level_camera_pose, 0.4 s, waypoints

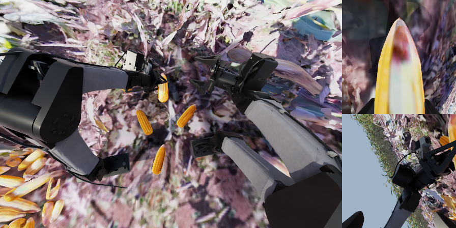R 114 348 263, -86 18 47, -6 89 -46, 80. L -13 528 308, 70 66 25, 62 -75 25, 50. Camera 715, 7 96 26, 100 -7 0
R529587316414518547494589454080 L497632327570566525562425525050

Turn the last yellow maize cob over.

R514595312408520534501587451081 L490618326582542539529411536038
